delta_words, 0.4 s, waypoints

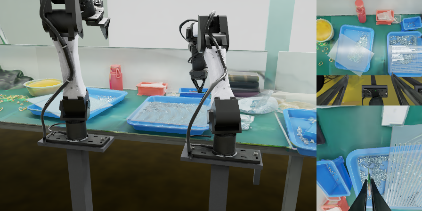R 177 329 1252, 9 100 1, -30 3 -95, 7. L -243 94 1163, 10 88 46, 97 1 -23, 92. Camera 418, 0 30 95, 100 0 0

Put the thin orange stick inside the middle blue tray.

R left 24 down 58 near 5 tipnear 2 close 4 L right 0 tipaway 0 open 1
